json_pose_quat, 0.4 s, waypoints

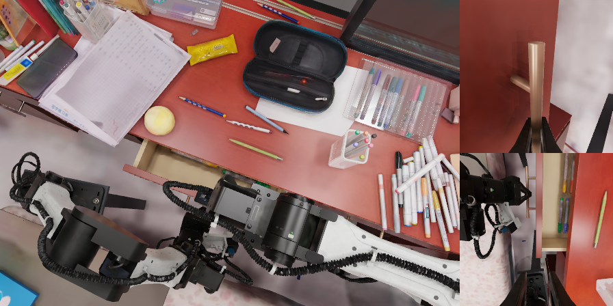R 38 -109 328, 3 18 -98, 99 -16 1, 24. L 23 -2 68, 67 -9 -74, -73 12 -67, 9. Camera 28 -74 1027, 17 3 -99, 20 -98 0
{"right": {"position": [0.038, -0.109, 0.328], "rotation": [0.058, -0.757, -0.647, -0.072], "gripper": 0.024}, "left": {"position": [0.023, -0.002, 0.068], "rotation": [0.238, -0.607, 0.709, -0.270], "gripper": 0.009}}

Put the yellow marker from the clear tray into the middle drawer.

{"right": {"rotation": [0.059, -0.759, -0.645, -0.070]}, "left": {"position": [0.090, -0.014, 0.069], "rotation": [0.249, -0.599, 0.705, -0.287], "gripper": 0.000}}
